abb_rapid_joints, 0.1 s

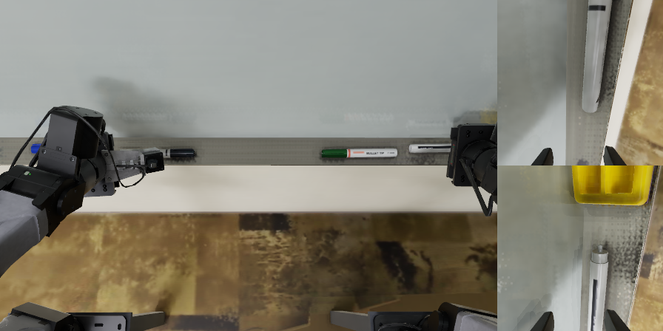R joints -12 80 39 -15 0 78, 327 -374 57, 55 -10 -83, -84 -3 -55, 41. L joints -16 76 40 -23 -8 73, 306 254 62, 51 1 -86, -86 -6 -51, 41. Camera 62 9 787, 29 -1 -96, 0 -100 1
T_ROB_R: MoveAbsJ [-12.2,79.8,39.1,-14.7,-0.5,77.8], vmax, fine, tool0;
T_ROB_R: g_MoveTo 40.6;
T_ROB_L: MoveAbsJ [-16.1,76.3,39.8,-23.1,-7.9,72.7], vmax, fine, tool0;
T_ROB_L: g_MoveTo 41.1;

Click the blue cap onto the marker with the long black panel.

T_ROB_R: g_MoveTo 41.4;
T_ROB_L: MoveAbsJ [-6.0,71.7,37.2,-23.0,-2.9,83.3], vmax, fine, tool0;
